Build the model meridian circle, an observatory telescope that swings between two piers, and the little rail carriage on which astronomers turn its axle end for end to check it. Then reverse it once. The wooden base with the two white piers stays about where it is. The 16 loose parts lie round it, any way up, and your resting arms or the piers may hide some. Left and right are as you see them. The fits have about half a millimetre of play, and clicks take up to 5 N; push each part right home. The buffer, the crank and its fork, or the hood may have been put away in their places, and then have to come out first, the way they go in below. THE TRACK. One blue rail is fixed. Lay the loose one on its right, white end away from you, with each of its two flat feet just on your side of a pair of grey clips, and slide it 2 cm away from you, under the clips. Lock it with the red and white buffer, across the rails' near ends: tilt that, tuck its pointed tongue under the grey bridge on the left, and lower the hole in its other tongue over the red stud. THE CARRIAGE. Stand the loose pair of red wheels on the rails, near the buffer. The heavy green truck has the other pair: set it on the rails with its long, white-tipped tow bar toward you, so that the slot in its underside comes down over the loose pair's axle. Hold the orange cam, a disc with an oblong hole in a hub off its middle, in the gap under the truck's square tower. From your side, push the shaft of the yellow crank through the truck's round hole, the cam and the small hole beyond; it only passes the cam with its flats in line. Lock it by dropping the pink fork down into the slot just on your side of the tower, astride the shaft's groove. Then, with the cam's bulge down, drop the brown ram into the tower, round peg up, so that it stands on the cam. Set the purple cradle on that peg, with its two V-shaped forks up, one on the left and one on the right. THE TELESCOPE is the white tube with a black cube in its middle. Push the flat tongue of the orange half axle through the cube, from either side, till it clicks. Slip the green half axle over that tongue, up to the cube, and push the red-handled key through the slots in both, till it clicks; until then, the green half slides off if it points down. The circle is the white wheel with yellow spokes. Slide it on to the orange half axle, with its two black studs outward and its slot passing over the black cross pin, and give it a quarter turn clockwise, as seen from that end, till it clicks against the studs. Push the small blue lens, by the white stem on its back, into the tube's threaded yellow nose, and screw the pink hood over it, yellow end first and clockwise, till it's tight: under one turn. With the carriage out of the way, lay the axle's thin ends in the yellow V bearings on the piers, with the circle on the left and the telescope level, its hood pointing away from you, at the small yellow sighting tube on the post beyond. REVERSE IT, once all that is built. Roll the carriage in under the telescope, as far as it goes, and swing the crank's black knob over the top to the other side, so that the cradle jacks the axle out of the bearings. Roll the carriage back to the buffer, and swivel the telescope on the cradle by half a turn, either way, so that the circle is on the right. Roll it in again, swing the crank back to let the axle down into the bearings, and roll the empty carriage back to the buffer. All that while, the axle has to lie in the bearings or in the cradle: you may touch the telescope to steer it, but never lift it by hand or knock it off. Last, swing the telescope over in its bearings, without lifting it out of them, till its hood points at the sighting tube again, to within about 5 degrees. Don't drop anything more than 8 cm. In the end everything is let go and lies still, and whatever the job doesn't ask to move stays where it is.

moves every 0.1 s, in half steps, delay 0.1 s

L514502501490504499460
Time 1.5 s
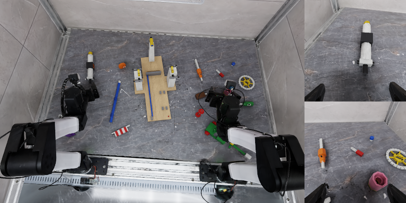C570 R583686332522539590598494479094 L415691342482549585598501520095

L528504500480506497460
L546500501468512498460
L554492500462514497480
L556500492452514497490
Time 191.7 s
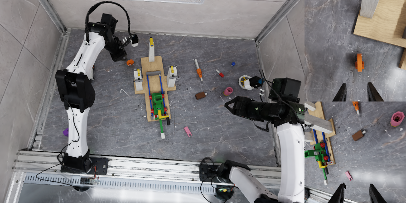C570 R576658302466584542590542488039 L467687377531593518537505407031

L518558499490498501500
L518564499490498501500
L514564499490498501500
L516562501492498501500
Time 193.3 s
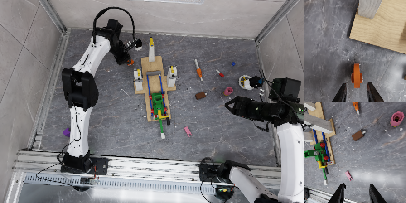C570 R576658302466584542590542488039 L471696377532594515538502408031

L496502502
L496496502
L496496502
L496496500
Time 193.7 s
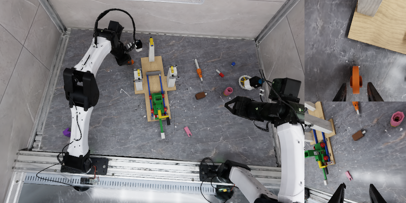C570 R576658302466584542590542488039 L471698377531594514538501408031

L496496500
L496496500
L498496500
L498496500
L498496500
L498496500
L500496500500500500469
L500496500500500500469
L500496498500500500488
L500496500500500500493
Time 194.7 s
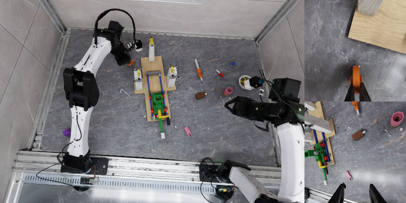C570 R576658302466584542590542488039 L471698377531594515538502408008

L500496500500500500493
L500496500500500500493
hold
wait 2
L500496502
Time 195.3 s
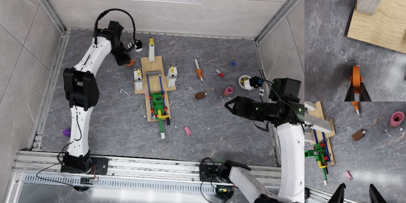C570 R576658302466584542590542488039 L471698377531594514538501408008

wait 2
R472510502498498494492 L500482502
R446522502497494490492 L498466500
R422528505497492486495 L494450504506502498493
R423526511499496484500 L492444507510506495493
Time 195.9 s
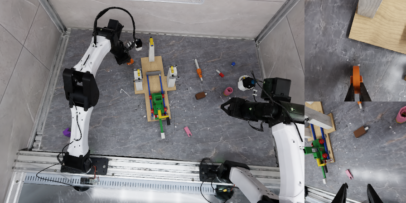C570 R570661301467587537592539491032 L471695378531594515538502408008

R435518519503502484500 L490446505512508495493
R438520524503504484500 L487428511520512493493
R436524527501504484500 L485404517529516488493
R432526527501504484500 L487390521533518486493
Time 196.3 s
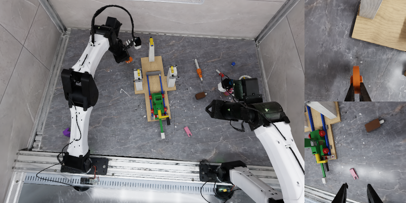C570 R557665300472590532595531498031 L469692379531593517536505407008

R430524525503502484500 L489386521537520485493
R426518525505502486500 L493392519539522485493
R426514527507502485500 L495404516537524487493
R422508528509502487500 L495404514539524489493
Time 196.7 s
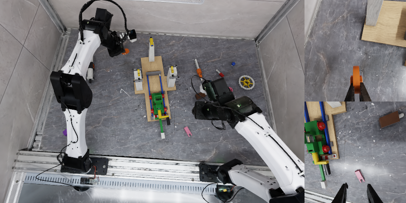C570 R544673300479594526598521502031 L466678381537589528529518406008

R418502528513502489500 L493400515541524489493
R418500526513502491500 L493402511539522489493
R415504524513502491500 L493396511543522491493
R415506524511502489500 L493394509543522491493
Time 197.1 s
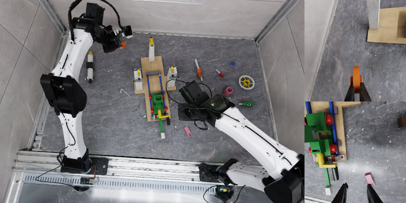C570 R532677300486596524599513506031 L463668382541583538522531407008

R415506522511500489500 L492398507544522493493
R415508520509500489500 L490388505548524493493
R415510518509498489500 L488384501550526495493
R433504517507500491500 L492398499544522495493
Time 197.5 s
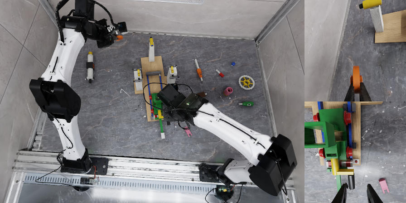C570 R519682301492597524599505511031 L461656383546575547515546412008

R447502514508500493500 L492394497546522497493
R457500511506502494500 L493392492548524499493
R467496508506502494500 L495408492542522499493
R476494506506502496500 L491398489546522501493
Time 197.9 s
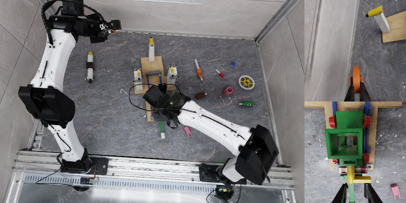C570 R510684302495597524599502513031 L458645382549567555507560421008

R490492505506502496500 L489394483550522500493
R496488506506502498500 L493408484544520501493
R494488506 L491398481548520503493
R492488507 L492392478552520504493
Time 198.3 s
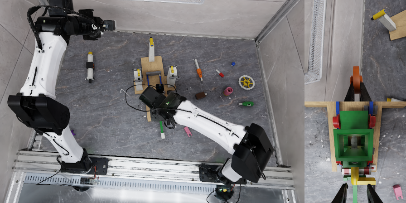C570 R509685302497597524599500513031 L455634379552559562500573431008

R492488507 L495412480544518503493
R494490504 L492404474546518505493
R496496502 L492396472553520506493
L494416474542518505493
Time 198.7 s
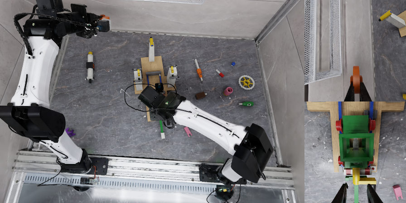C570 R508683303497596527599500513031 L453624376554549568493583445008

L494406466547518507493
L495400460551520508493
L498420466543516507493
L501412456546518505493
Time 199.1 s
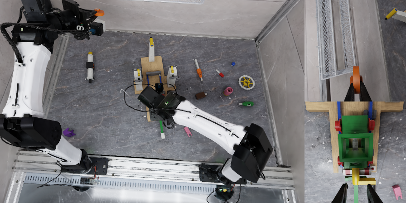C570 R508683303498596527599499512031 L450615372556540572487591461008

L506412447550520502493
L507426453544518503493
L527440452531520488493
L549460454518524475493
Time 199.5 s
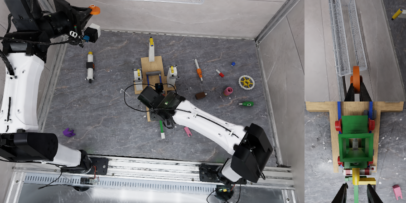C570 R508683303498596527599499512031 L450607365560529574483596476008

L561492460499524462493
L564506465487522457493
L564508469481520457493
L560506470479518457493
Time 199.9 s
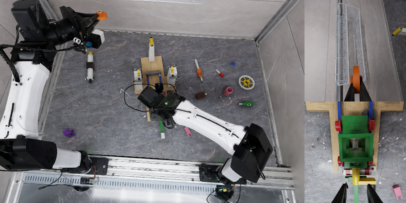C570 R508683303498596527599499512031 L457610361569523568495596472008

L556506466475516458493
L556508464473516458493
L553510462471516460493
L553512460469516460493
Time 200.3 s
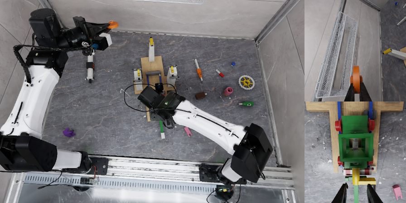C570 R508683303498596527599499512031 L465616358577521560511589455008

L553512458469516462493
L551514456467518462493
L549512452467518464493
L547514451465518464493
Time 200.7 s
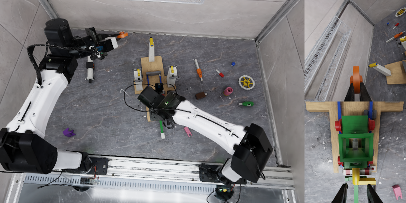C570 R508683303498596527599499512031 L472623353583520552522574437008

L546516447464518466493
L546516445464518468493
L542518443464516468493
L538520441464516470493
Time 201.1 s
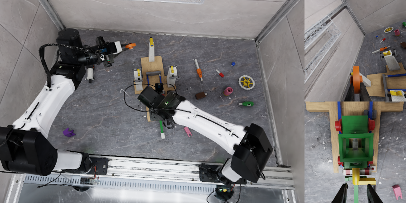C570 R508683303498596527599499512031 L478630348588519542527554420008

L532526440462514473493
L526528440462514473493
L506536443466506476493
L491544451471500480493
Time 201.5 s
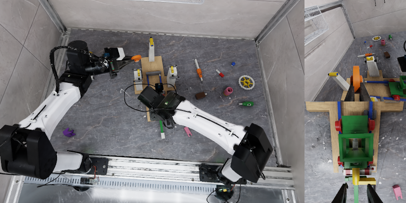C570 R508683303498596527599499512031 L482639341592519535528529409008

L481540459479496485493
L468536468489490491493
L452536477498484496493
L443542482504480500493
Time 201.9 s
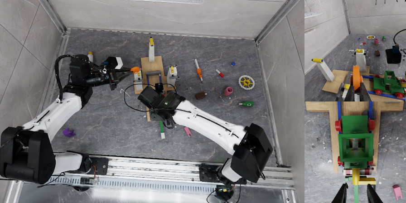C570 R508683303498596527599499512031 L479650335591521535533511406008

L459526491508486499493
L457528493510484503493
L449532494515480507493
L437546488515476509493
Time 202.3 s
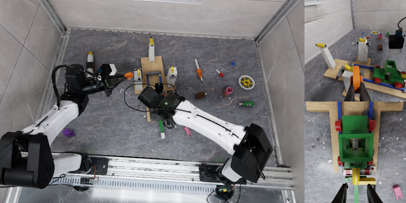C570 R508683303498596527599499512031 L472658333588523542542508409008

L451532491515482509493
L455530491517482511493
L453532489519482513493
L443546482517478517493
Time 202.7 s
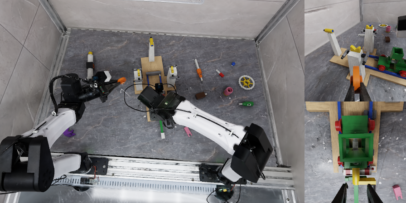C570 R508683303498596527599499512031 L464666331581527551551510414008

L455534487517484513493
L469538482517490513493
L478544477515494513493
L482560469513496515493
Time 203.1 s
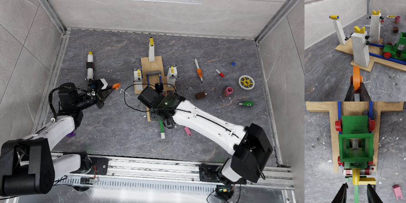C570 R508683303498596527599499512031 L457675328575531558557514419008

L516550473509510507493
L549536481506524500493
L561518488508528493493
L575502485507534489493
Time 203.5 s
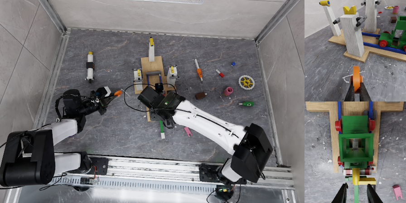C570 R508683303498596527599499512031 L460685324576535554554513417008

L583488488509538483493
L574480491509534483493
L575482487505536482493
L579486478503538480493
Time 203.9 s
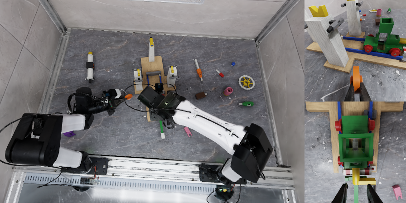C570 R508683303498596527599499512031 L471687322585533541540509409008

L573488479501534482493
L568492473499534482493
L558490472499530484493
L556490472501530484493
